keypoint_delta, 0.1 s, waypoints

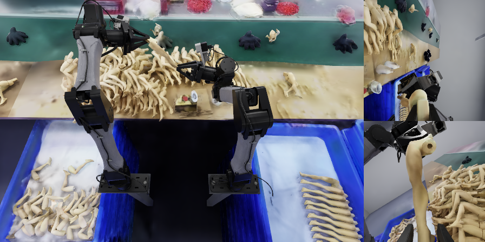R -4 620 568, -98 -11 15, 7 55 83, 28. L -133 530 630, 90 28 32, 27 -96 6, 11. Camera 884, 0 89 46, 100 -1 0

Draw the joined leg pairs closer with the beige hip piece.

R500499500498484472501518524 L499501501499508497505487499
